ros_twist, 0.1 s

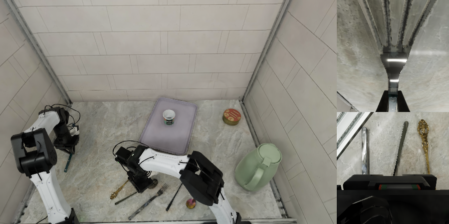R 169 62 52, -15 14 -98, 76 65 -2, 36. L 355 421 44, -21 1 -98, -2 -100 0, 11. Camera -110 -64 889, 65 -1 -76, -2 -100 0

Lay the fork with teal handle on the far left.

right_twist: {linear: {x: 0.000, y: 0.000, z: 0.000}, angular: {x: 0.00, y: 0.00, z: 0.00}}
right_gripper: {position: 0.037}
left_twist: {linear: {x: 0.001, y: 0.005, z: -0.001}, angular: {x: 0.00, y: 0.00, z: 0.00}}
left_gripper: {position: 0.000}
